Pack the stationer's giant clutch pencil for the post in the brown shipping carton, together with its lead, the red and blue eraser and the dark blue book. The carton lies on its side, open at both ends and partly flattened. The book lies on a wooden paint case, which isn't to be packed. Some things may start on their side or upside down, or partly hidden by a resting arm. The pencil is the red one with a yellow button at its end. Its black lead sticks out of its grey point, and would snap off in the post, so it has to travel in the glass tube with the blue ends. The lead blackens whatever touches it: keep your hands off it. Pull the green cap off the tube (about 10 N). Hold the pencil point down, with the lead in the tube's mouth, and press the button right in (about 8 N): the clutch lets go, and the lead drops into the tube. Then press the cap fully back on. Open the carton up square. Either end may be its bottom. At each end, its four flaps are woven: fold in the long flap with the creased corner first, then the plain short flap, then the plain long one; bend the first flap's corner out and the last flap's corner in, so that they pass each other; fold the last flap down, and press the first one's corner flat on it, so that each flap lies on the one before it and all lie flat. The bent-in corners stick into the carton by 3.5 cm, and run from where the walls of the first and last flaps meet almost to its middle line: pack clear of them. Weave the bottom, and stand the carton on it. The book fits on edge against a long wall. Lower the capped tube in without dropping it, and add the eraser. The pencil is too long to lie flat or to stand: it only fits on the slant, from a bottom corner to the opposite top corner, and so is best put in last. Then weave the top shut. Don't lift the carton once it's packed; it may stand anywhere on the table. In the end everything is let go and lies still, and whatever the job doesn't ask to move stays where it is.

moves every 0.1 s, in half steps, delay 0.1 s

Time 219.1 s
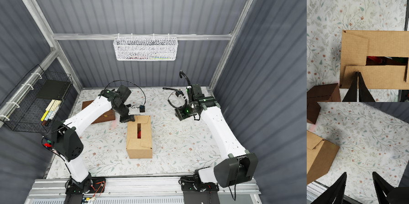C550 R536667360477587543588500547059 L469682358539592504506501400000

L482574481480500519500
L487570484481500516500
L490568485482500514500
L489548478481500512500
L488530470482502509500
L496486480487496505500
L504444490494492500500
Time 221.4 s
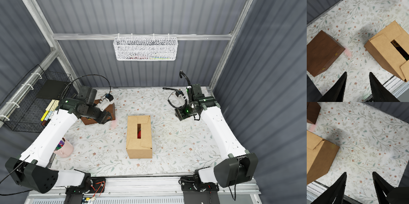C550 R536667360477587543588500547059 L433666355528588540581501442051

L461508505502474499500
L469508504502478499508
L473510502500482500508
L473510502500484500500
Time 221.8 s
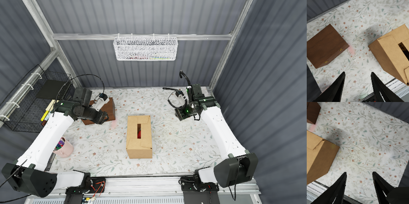C550 R536667360477587543588500547059 L428665355524587543588500452059

L473510502501486502500
L475510502501486502500
L475510502501488502500
L477510503501488502500
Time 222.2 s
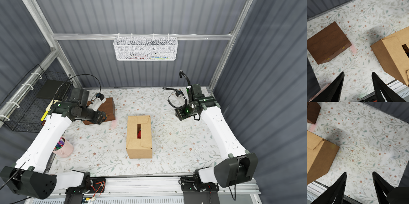C550 R536667360477587543588500547059 L424665354521587545591500458060

L482512503501490502500
L490514502501494502500
L493512503
L493512505
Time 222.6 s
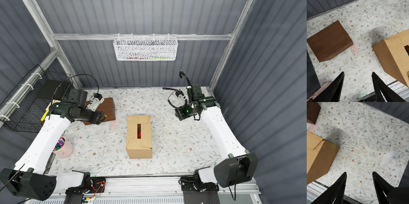C550 R536667360477587543588500547059 L423665354520587546592500460060

L493510505
L493510505
L493512505
L493510505
L493512505
L493512505
L493512505
L493512505
L493512505
L495508504
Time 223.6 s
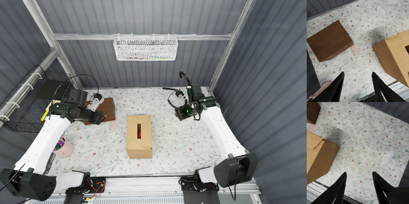C550 R536667360477587543588500547059 L422666354519587546592500461060

L497504503
hold
hold
hold
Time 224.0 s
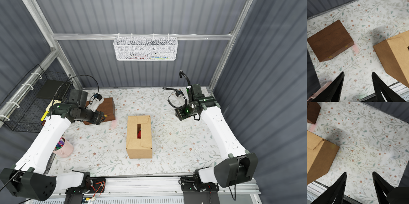C550 R536667360477587543588500547059 L422666355519587546592501461060

hold
hold
hold
hold
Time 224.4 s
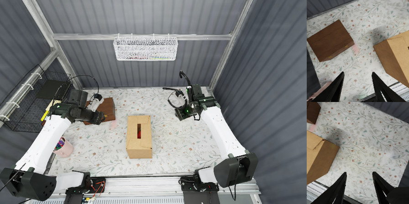C550 R536667360477587543588500547059 L422666355519587546592501461060

hold
hold
hold
hold
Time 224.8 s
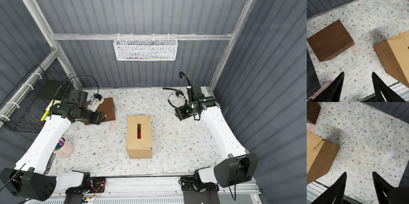C550 R536667360477587543588500547059 L422666355519587546592501461060

hold
hold
hold
hold
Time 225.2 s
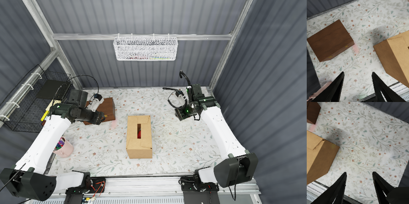C550 R536667360477587543588500547059 L422666355519587546592501461060

done
